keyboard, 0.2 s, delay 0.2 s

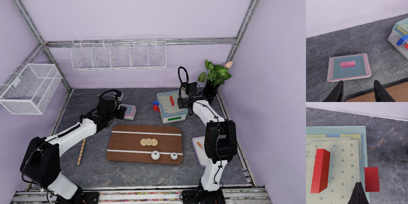R 181 758 625, -11 76 64, 98 -2 18, 0. L -187 717 552, 23 57 79, 95 3 -30, 46. Camera 881, -1 77 64, 100 1 0

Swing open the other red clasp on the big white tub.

R> s1 L> x1
